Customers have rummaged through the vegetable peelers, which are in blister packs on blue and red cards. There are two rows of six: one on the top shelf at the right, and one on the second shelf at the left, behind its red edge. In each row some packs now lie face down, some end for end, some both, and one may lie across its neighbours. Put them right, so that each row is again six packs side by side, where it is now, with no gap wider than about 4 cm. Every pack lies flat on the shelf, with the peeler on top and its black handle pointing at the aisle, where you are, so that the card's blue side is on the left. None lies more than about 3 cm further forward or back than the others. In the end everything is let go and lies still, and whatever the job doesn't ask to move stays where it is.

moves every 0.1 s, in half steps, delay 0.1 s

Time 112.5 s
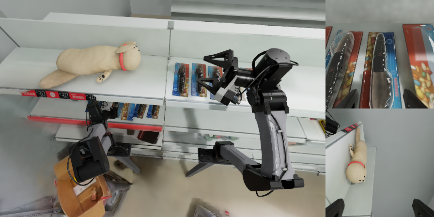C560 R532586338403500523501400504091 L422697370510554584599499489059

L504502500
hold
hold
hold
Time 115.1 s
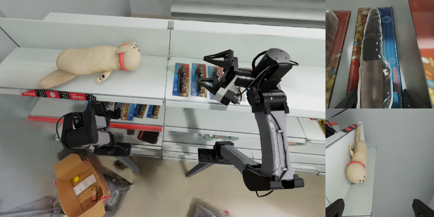C560 R532586338403500523501400504091 L423709372510565575599499487059

hold
L502502496
L502502496
L502502496
L500502496
L502502496
L502502496
L502502496
L500502496
hold
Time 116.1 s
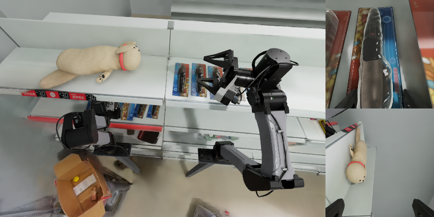C560 R532586338403500523501400504091 L423709372510566575599499487059

hold
hold
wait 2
L500502498498500500460
L500502498498500500460
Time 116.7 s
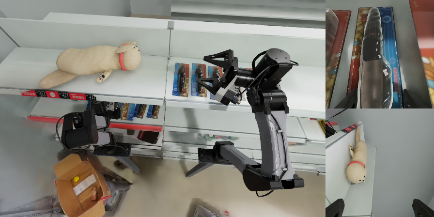C560 R532586338403500523501400504091 L423709372510566575599500488041

L502502498498500500460
L502502500498500500461
L502502500498500500461
R498498500500502500500 L500472494512504497490
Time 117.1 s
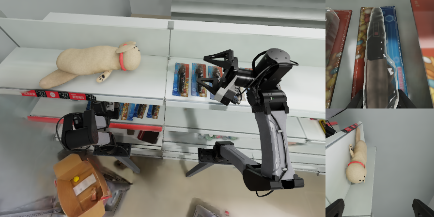C560 R532586338403500523501400504091 L423709372510566575599499488041

R496498502 L499442488524510494490
R496498502500504500500 L501432488528512494490
R494496504502506500500 L493428484532518500490
R492496506502508500500 L486436475528520506490
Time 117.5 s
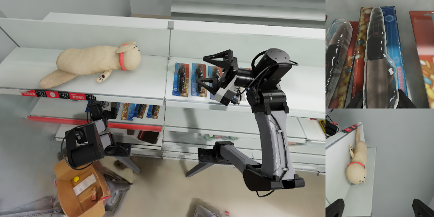C560 R531586338403500523501400504091 L420701370509558581599499490041

R494496506502508500500 L491456479522518507490
R496494506502510500500 L485464477515516519490
R499494508502510500500 L470474474508510528490
R498492506502508500500 L462474476506504530490
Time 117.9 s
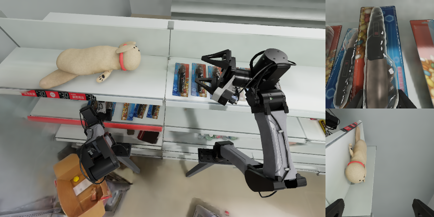C560 R530586338403500524501400504091 L415697365506554584600503491041

R498492506502508500500 L457458485507502540490
R496490504504508500500 L461452490503504548490
R494488504504510500500 L459446491498502556490
R494486504506510500500 L457450487492498561490
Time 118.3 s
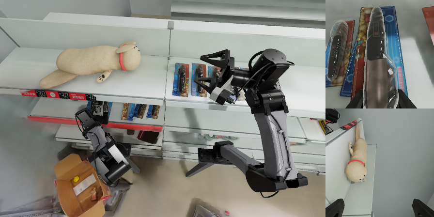C560 R529586339404500526501400505091 L408695360494557582598520494041

R496486504506510502500 L467454484488498561490
R498484504506510502500 L477458483484500561490
R498482504506510502500 L489454485486504561490
R498482502506510502500 L491452489488506559490
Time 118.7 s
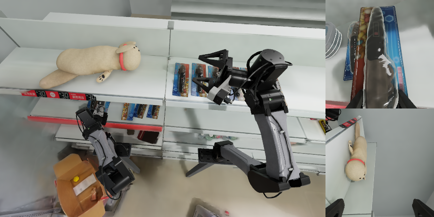C560 R528586339404500529501400504091 L407691356479559578589544490041

R500482502506510502500 L490456493493502549490
R500482502506508502500 L490458497498502538490
R502482500506508502500 L490456503504502532490
R502482498506506502500 L495450508508506530490
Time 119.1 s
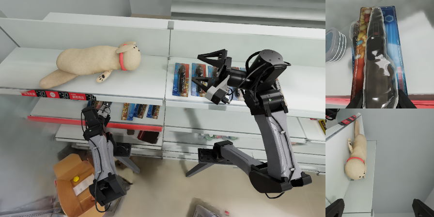C560 R528586340405500531501400504091 L408691354473562574582555483041

R502480498506506502500 L499446514512508527490
R502480496506504502500 L501442516514510527490
R500482496506504502500 L503442518516508525490
R500490498 L499444518515506521490
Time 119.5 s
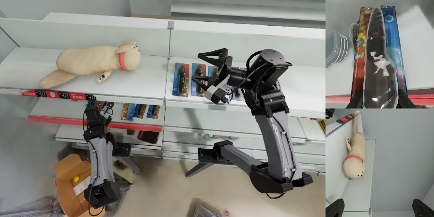C560 R528584340405499533501400503091 L410690353472562573576561478041

L495446518517504517490
L489448519517500513490
L491448521519500513490
L491448523519500511490
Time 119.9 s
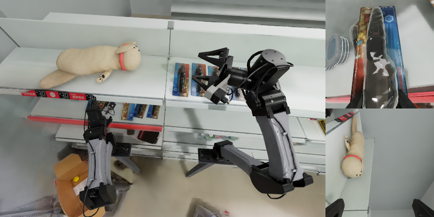C560 R528584340406499534502400502091 L410690352470562573573564476041

L493448522519502511490
L493452520519502509490
L495462520516502507490
L497472516514502505490
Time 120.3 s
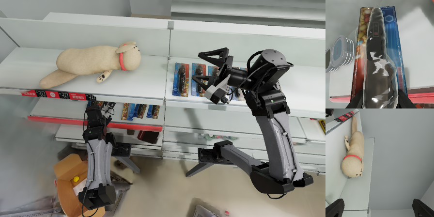C560 R528584340406499534502400502091 L410686353469559575571567477041

L497480514510500503490
L499486510508500501490
L500492506
hold
